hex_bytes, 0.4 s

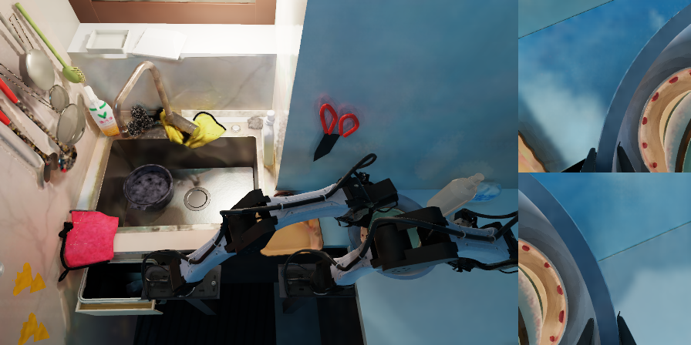R 522 824 237, 2 93 36, 92 12 -38, 15. L 297 819 334, 29 93 23, 90 -18 -40, 14. Camera 1134, 2 86 51, 100 -3 0

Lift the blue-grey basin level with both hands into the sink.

8E27AE6CB81E8287AEFFF8B181967A81F8517B6FF5
